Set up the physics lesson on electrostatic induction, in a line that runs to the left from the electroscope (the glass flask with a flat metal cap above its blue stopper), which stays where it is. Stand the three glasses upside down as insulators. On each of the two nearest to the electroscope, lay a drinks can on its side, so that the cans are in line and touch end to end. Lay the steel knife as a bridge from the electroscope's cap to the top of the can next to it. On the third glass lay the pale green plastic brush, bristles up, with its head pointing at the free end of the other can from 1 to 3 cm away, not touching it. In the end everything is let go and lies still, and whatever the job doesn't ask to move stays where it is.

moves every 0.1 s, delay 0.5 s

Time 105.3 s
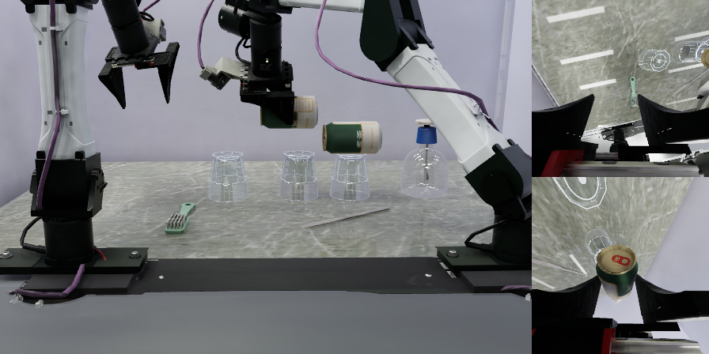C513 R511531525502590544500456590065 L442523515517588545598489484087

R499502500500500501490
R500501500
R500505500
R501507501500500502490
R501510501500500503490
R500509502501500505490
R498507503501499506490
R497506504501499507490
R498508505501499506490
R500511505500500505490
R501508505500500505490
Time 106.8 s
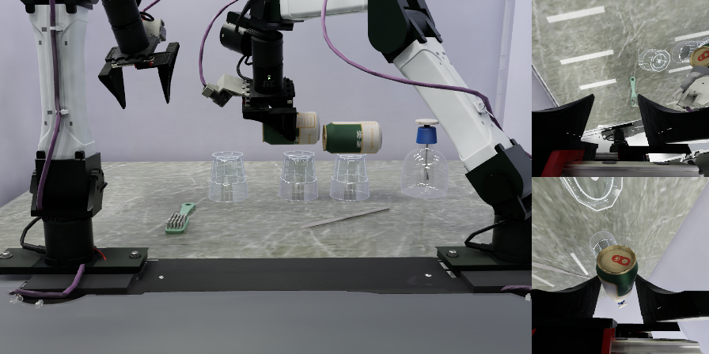C513 R512540523502591541498459591065 L442523515517588545598489484087

R504499504501500504490
R506501504500500503490
R507501504500501503490
R507502503
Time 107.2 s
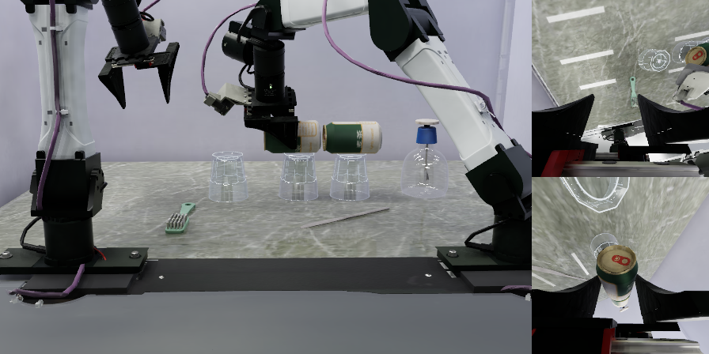C513 R512544524502592540498460592065 L442523515517588545598489484087

R507503503
R506503502
R505503501
R504503501
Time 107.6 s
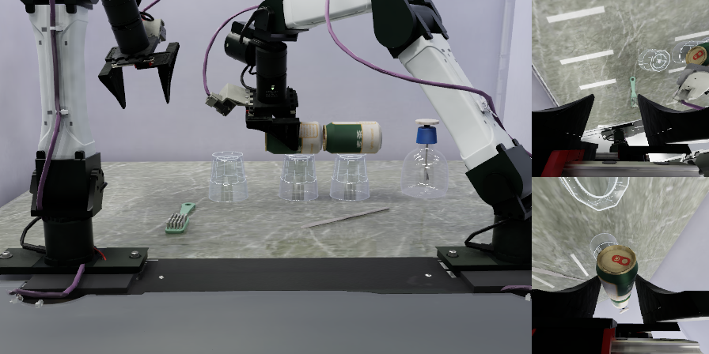C513 R513544524501591541498459591065 L442523515517588545598489484087

R504503501
R504503501
R504503501
R504503501
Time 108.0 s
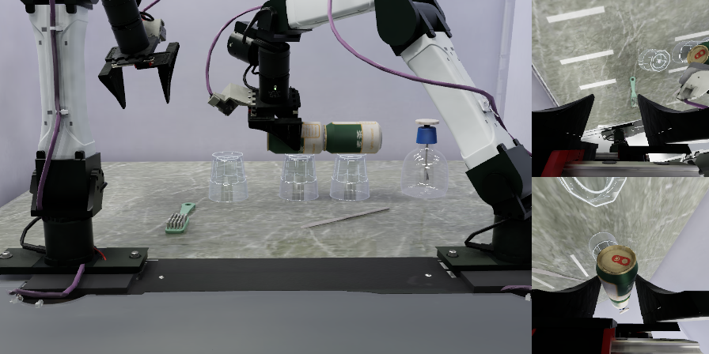C513 R514544524501591542499458591065 L442523515517588545598489484087

R503503501
R503503501
R502503500
R501503499
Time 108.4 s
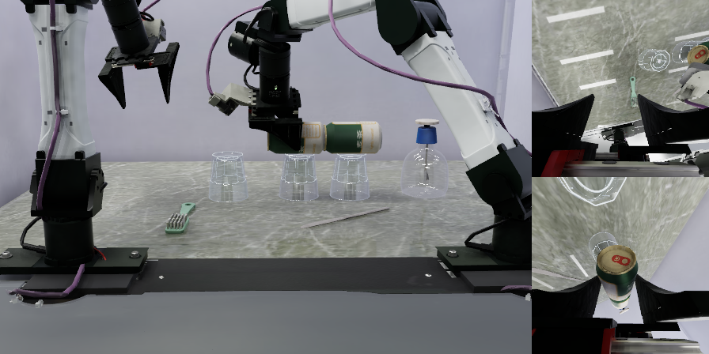C513 R514544524500591542499458591065 L442523515517588545598489484087

R501503499
R501503499
R501503499
R501503499
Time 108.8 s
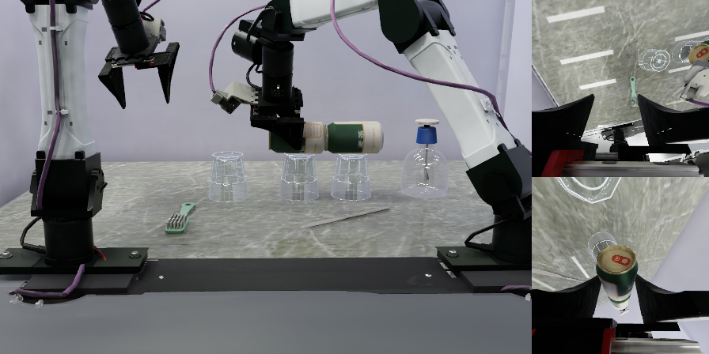C513 R515544525499591542500458591065 L442523515517588545598489484087

R501503499
R500503499
R501503499
R501503499
R500503499499500500522
R500503499499500500522
R500502499500500500520
R498501498
R496500498
R495498499
R495497500
